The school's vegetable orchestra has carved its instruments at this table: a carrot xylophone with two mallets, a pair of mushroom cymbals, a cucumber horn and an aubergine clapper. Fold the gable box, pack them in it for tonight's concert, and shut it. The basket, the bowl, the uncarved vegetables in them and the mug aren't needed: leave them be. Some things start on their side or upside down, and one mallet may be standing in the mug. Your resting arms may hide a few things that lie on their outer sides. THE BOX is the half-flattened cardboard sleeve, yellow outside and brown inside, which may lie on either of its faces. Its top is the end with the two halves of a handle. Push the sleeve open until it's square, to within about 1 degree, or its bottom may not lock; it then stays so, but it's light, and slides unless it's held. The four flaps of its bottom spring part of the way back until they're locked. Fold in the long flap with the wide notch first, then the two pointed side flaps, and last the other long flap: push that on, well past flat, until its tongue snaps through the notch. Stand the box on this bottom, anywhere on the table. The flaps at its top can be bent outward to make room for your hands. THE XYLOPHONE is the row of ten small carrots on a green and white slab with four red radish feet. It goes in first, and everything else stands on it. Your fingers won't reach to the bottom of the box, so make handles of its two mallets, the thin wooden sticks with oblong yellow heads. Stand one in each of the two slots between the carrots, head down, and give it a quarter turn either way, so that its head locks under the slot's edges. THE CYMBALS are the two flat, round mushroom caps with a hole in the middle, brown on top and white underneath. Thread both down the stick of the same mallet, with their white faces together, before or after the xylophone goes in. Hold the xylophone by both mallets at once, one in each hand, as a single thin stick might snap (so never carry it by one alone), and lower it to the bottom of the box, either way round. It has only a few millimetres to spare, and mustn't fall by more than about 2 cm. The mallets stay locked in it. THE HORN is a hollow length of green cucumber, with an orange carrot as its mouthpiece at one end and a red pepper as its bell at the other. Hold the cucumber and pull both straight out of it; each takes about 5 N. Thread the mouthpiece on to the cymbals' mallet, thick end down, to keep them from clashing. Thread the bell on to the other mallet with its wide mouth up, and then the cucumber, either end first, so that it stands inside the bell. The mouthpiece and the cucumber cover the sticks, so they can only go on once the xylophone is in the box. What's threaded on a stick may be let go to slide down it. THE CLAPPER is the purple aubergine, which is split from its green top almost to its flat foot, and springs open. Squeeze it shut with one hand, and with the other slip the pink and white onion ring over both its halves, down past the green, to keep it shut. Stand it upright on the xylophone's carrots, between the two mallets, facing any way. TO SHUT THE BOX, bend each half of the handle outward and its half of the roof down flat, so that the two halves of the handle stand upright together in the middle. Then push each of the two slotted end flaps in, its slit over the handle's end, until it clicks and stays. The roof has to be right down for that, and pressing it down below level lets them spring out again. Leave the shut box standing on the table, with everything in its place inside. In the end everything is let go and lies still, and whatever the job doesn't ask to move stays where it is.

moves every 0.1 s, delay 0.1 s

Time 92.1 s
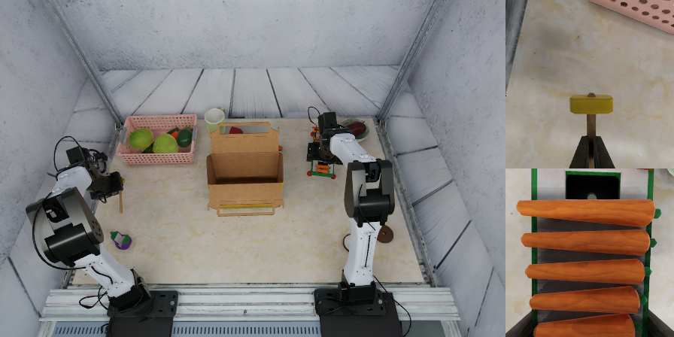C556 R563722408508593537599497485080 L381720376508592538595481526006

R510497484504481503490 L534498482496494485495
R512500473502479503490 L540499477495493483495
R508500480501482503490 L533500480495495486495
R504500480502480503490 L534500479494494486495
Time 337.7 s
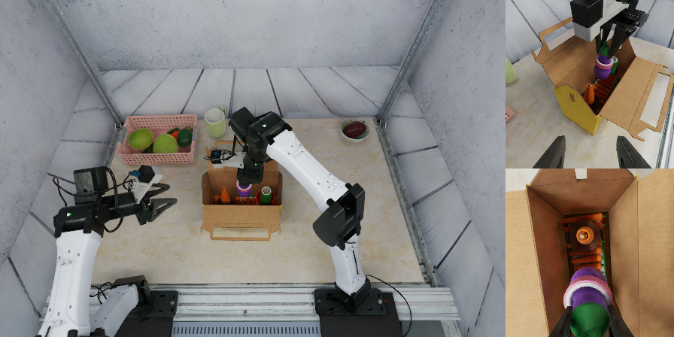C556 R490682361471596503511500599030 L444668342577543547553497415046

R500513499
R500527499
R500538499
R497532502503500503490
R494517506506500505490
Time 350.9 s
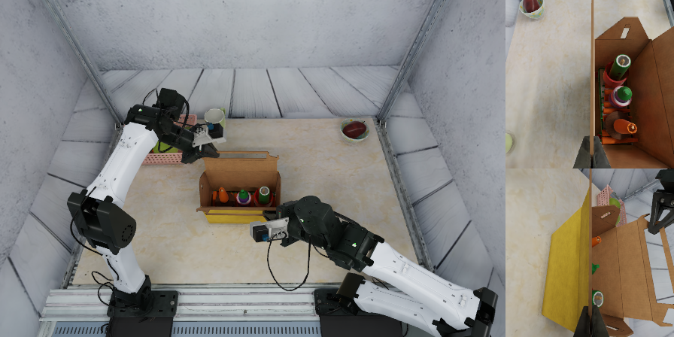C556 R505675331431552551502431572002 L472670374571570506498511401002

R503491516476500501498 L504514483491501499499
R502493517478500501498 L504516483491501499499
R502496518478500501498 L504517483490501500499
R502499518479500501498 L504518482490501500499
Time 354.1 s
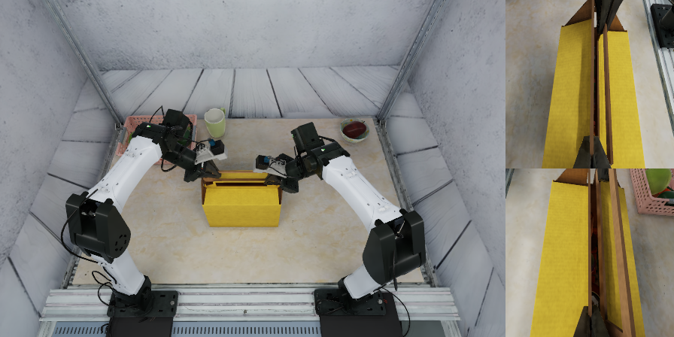C556 R506684360430571510502488599002 L472681364573569494499493400002

R500501497497501500498 L500514495496502503499
R499501497497501500498 L500514495496502503499
R499501497 L500514495496502503499
R499501498 L500514495496502503499
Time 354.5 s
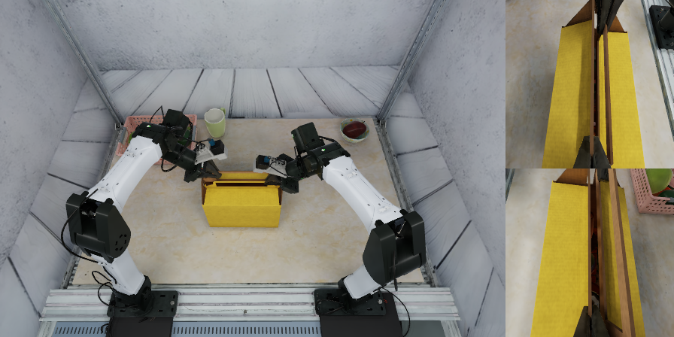C556 R506684359430571510503489599002 L472681364573568494499492400002

R499501498 L499514495497502503499
R499501498 L499514495497502503499
R499501498 L499514495497502503499
R499501499 L499514495497502504499
L499514495497502504499
L499514495497501504499
L499514495497501504499
L499514495497502504499
L499514495497502504499
R500501499499500500514 L499514495497502504499
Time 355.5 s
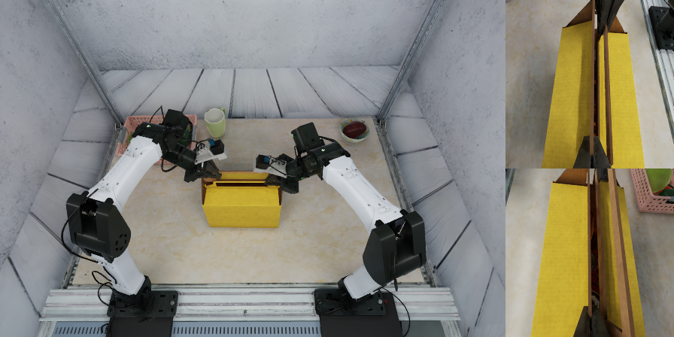C556 R506684359430571510503490599002 L472681364573568494499492400002

R500501499499500500506 L499514495497501504499
L499513496497501504499
R501500512510497499500 L498507498500501503499
R501500513511497499500 L497502501502500503499
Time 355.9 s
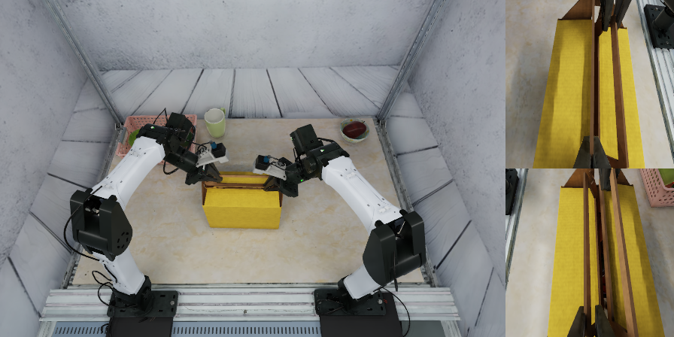C556 R506684355430571504506501600009 L473684363573568490497487401002

R502500513510497499500 L497501501502499503499
R502499512509498499500 L497500501502499503499
R507494510508499499500 L497500501
R511489509507500499500 L497500501
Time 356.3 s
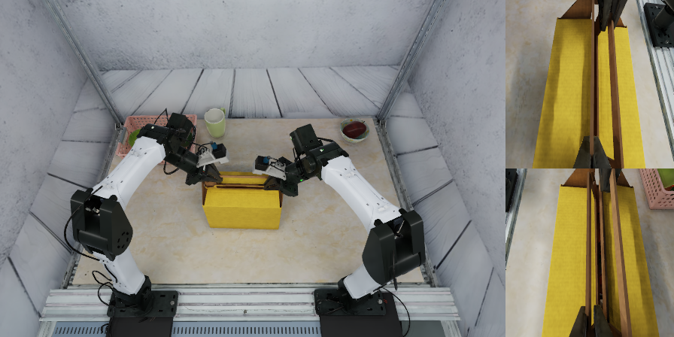C556 R505685356430571504504498600007 L473685362572568489497488401002

R511489507505500499500 L497500502
R512486506504501499500 L497499502
R512485503503500499500 L497499502
R512486502 L497499502
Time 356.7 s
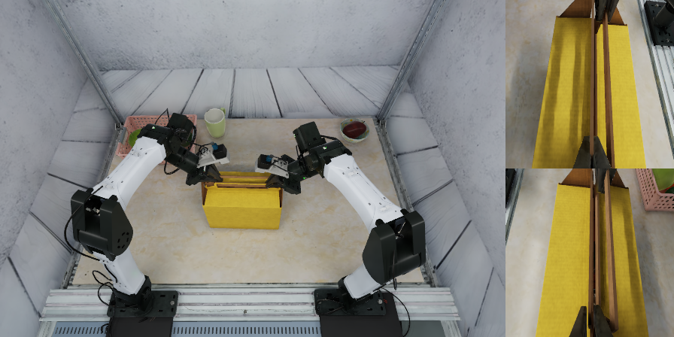C556 R507684357430571506503495600007 L473685362572569489497488401002

R511487501 L497499501
R509488502499501500540 L498499501
R508489502495501500540 L498499501
R508488506494501501525 L498499501
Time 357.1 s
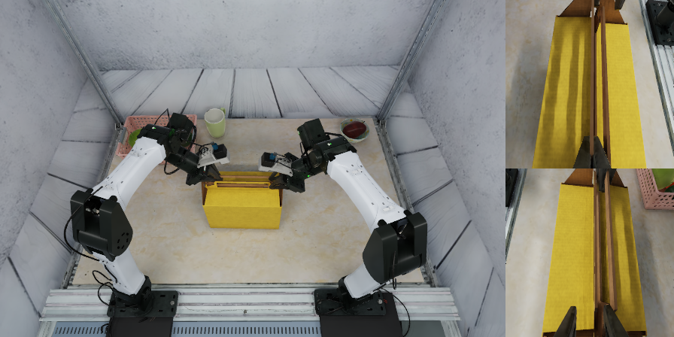C556 R510681356430572503502498600034 L473685363571570490498488401002

R509489514498502500505
R508491514502502500500 L498501500
R507492514505503500500 L499502499
R506493514507503500500
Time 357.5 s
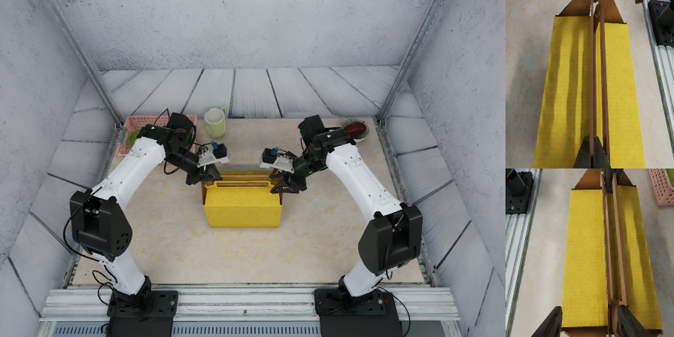C556 R510680355430571496501507600049 L473685363571570491499488401002

R506494514507503499500
R506494514507503499500
R506494514507503499500
R504494513506502500500
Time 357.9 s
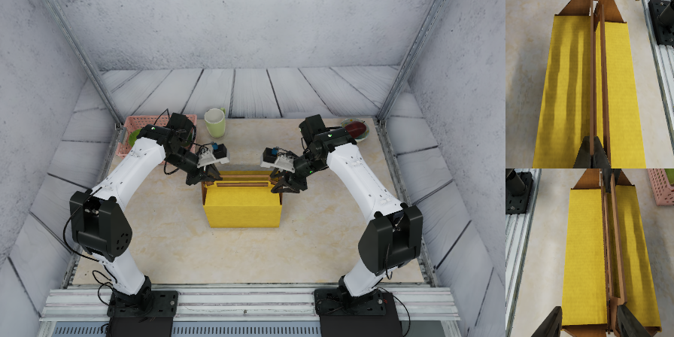C556 R511679357430571498502505600049 L473685363571570491499489401002

R500498501
R498501493
R498503491497498499500
R499503492497499499500
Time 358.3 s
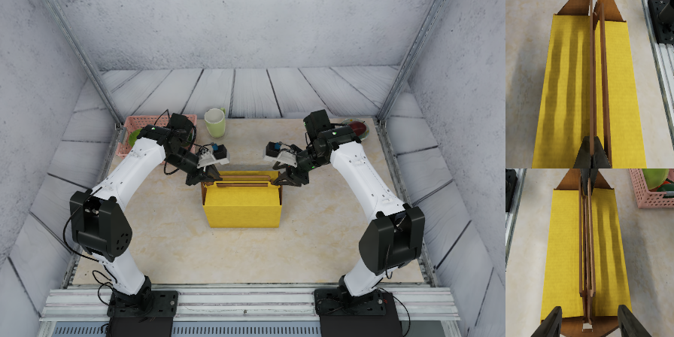C556 R513677361430571504505498600049 L473685363571570491498489401002

R499503492497499499500
R499502493
R499502494
R500501496
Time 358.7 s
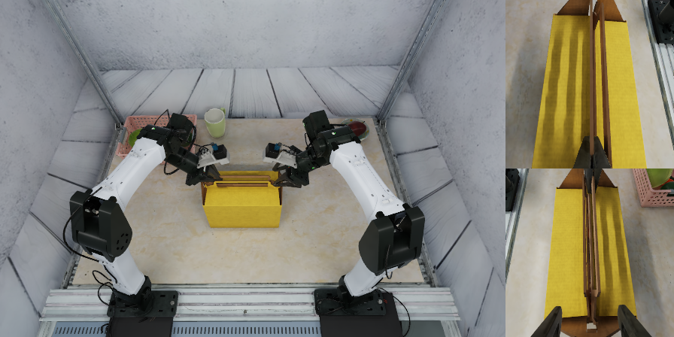C556 R512678360430572503504500600049 L473685363571570491498489401002

R500501498
hold
hold
hold
hold
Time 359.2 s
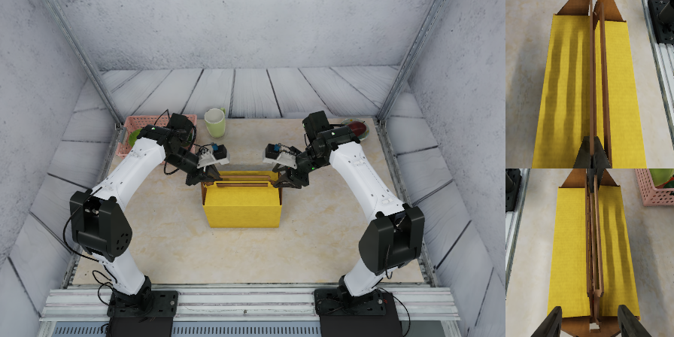C556 R512678359430572502504501600049 L473685363571570491498489401002

hold
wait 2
R494504500 L500500500
R489508501500499501500 L500502500
R484512502 L500503500
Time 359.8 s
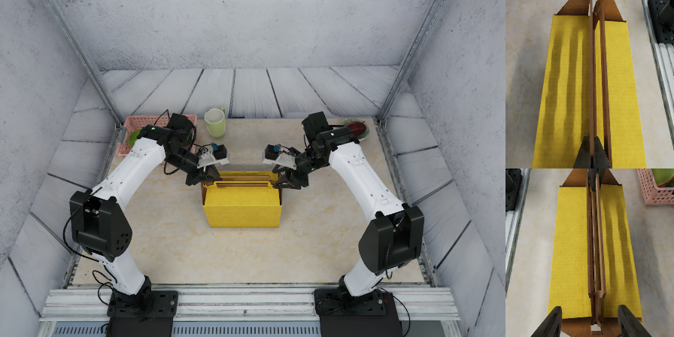C556 R512679359431572501503502600049 L473685363571570491498489401002

R483512505501499501500 L501504500
R483514507 L501503500500500499514
R483515509 L501502500500500499507
R488513510 L495495501
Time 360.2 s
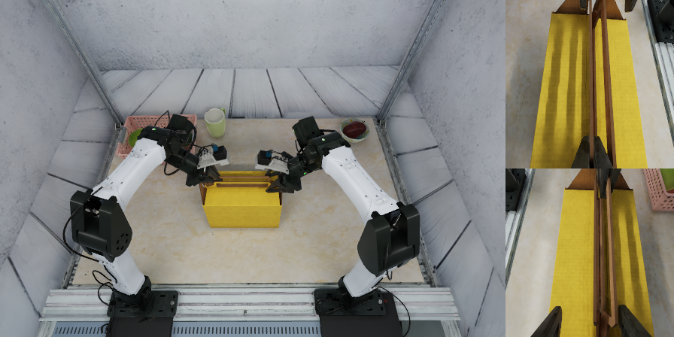C556 R507682357430571499499500600049 L473687362570570490497489401008

R493510510 L489486502
R497507510 L484480502
R499507508 L482475504
R499507507499501499460 L477470503505499498511
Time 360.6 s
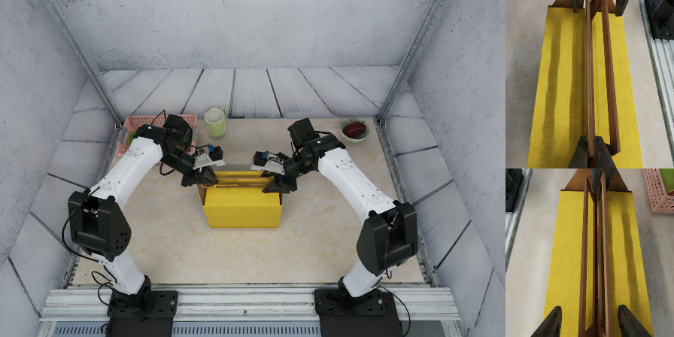C556 R504683358429571500499499600049 L469685361570571489497487401008

R499507506498501499460 L472468502508498498511
R500506505498501499469 L469467500511498497506
R500503504499501500489 L480472501510499497500
R501501501499501500495 L491480503508500497500
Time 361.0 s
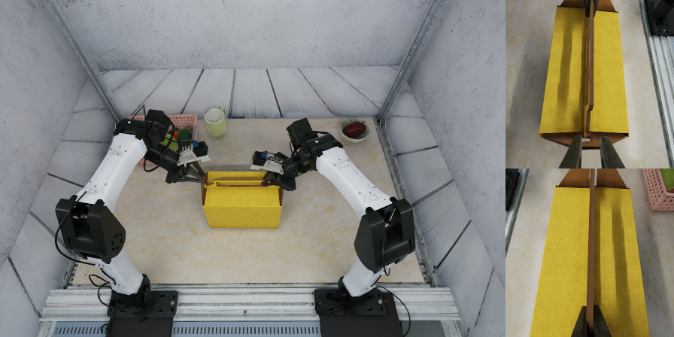C556 R504685360430571500500500600005 L459678361570571493499492400018

R501500500499501500513 L500488505505500498500
R501500500499501500513 L502492507503499498500
R501501500499501500511 L503492508503499498500
L503492509504499498500
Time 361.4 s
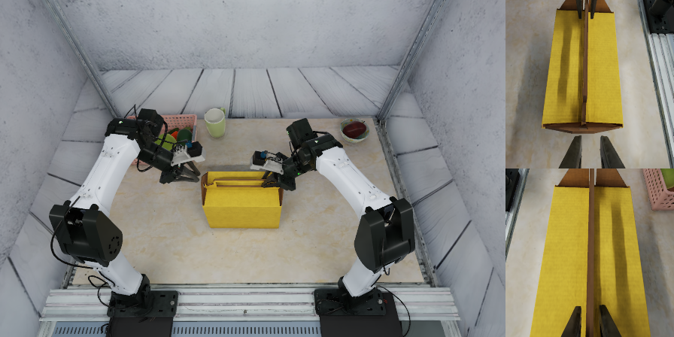C556 R504686360430571500500501600016 L458676360570571494498495400018

L503493508503499498500
L503497506
R510492500 L502499504
R520484500 L502500504
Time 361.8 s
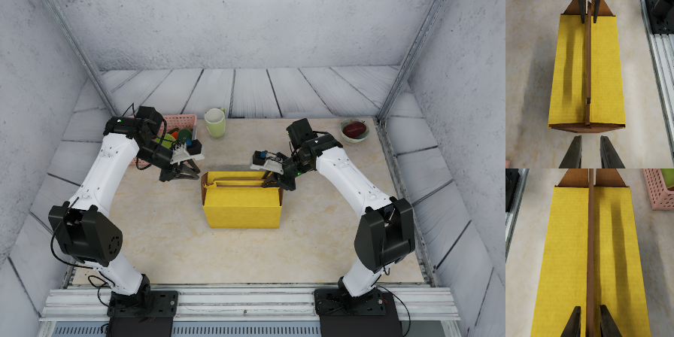C556 R504686360430571500501501600016 L458674361570571496498497400018

R526478499 L502500503
R524474499 L502500502
R519476495501497501500 L501501501
R510481493501496502500 L501501501
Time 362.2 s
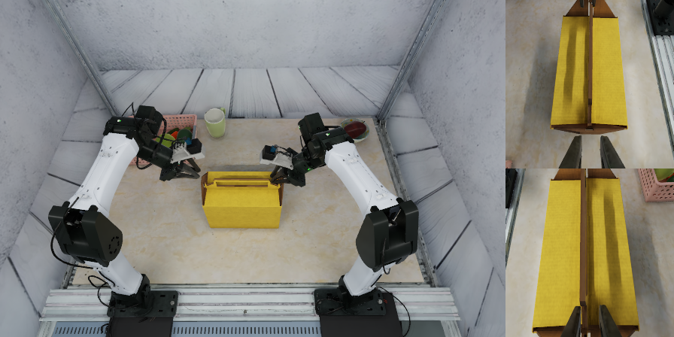C556 R512682361432573501504502600016 L458674361571571497498498400018

R508483493501496502500
R507485494501496503500
R508484496501497503500
R507484497501497503500
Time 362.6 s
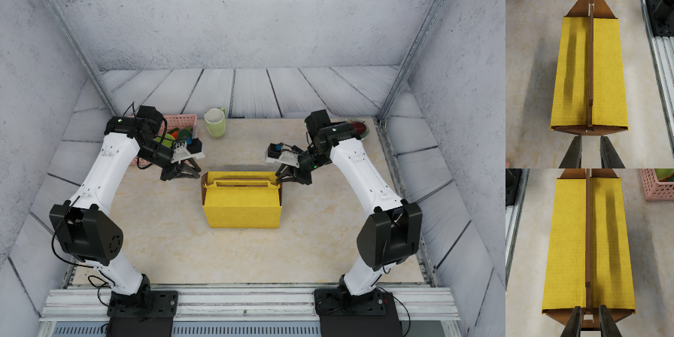C556 R515679360432573500502502600016 L458674362571570497498497400018

R506485496501497503500
R505486496501498503500
R505487497500498503500
R504488497501498503500
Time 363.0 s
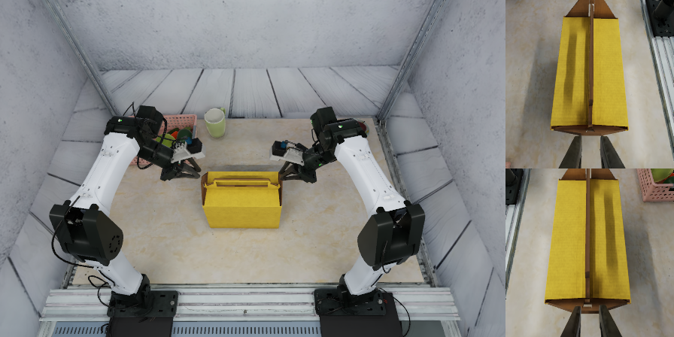C556 R518676360432573501502501600016 L458674362571570497498497400018

R501488498501498503500
R499492497501498503500
R498492498501498503500
R498492498501498503500
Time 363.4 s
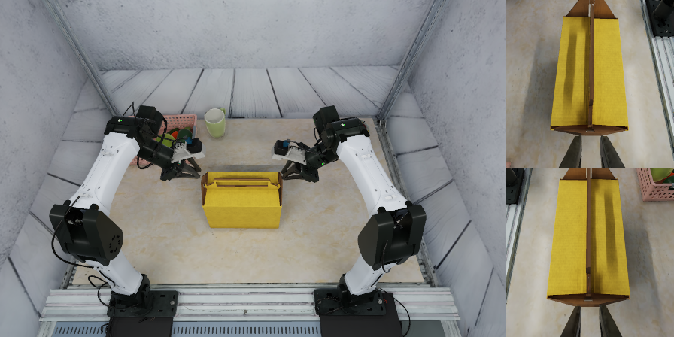C556 R519676360432573500502501600017 L458674362571570497498497400018

R498492498501498503500
R499493499501498503500
R499495500
R500498500
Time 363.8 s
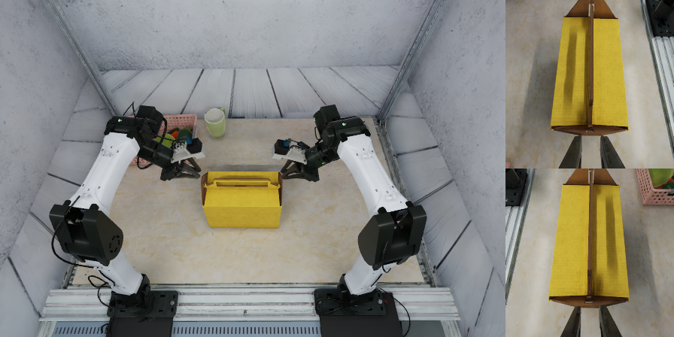C556 R518674360431572500500500600017 L458674362571570497498497400018

hold
hold
hold
hold
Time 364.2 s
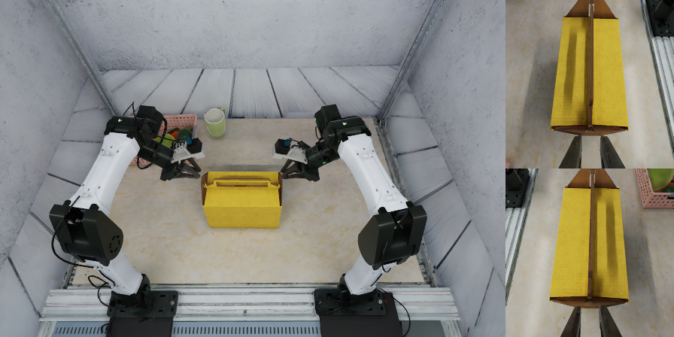C556 R518673360430571500500500600017 L458674362571570497498497400018

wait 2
R509509499500501499500 L493510500
R518517497500502499500 L486520501
R514527496 L489530501
R504528495 L496533500
R491514497504499501500 L507522501
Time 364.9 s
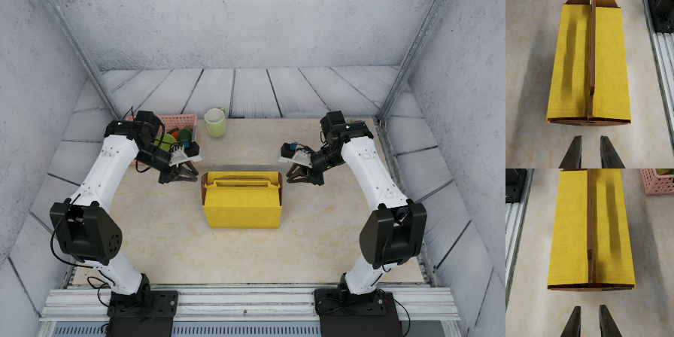C556 R523681359430572498503505600017 L455680361571570495499494400018

R485502499506499501500 L513509502504501499500
R481496500506499501500 L516501502505501499500
R481496498504500501500 L517500499
R483499497 L515503498
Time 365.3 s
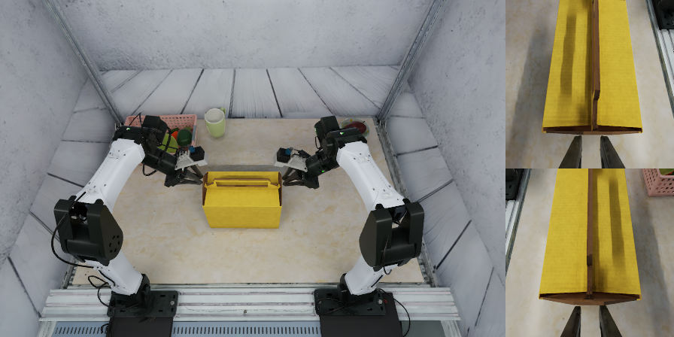C556 R519684360430571499501502600017 L459684362571570496498496400018

R485502498 L513504498
R486503497 L513505498
R486504497 L514507498
R491503498 L510506498
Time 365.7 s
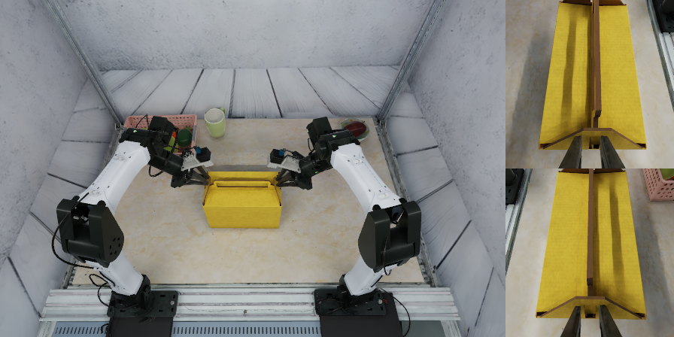C556 R515685360429571499501503600017 L463685362572570496498496400018

R495501498 L504504499
R505492498502501498500 L494495499
R512484498503501498500 L488488499
R518477498503501498500 L481480499
